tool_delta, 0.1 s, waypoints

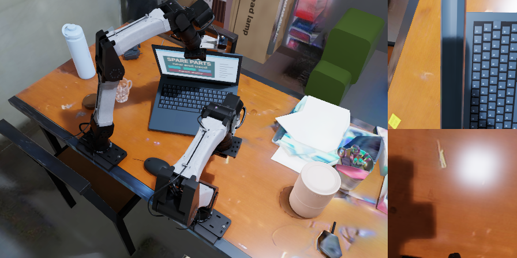R 98 856 594, 14 97 18, 90 -5 -43, 0. L 33 745 951, 36 89 29, -16 36 -92, 8. Camera 1014, 0 77 63, 100 0 0

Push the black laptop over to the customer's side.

R509454508497504505500 L472478531504486472492
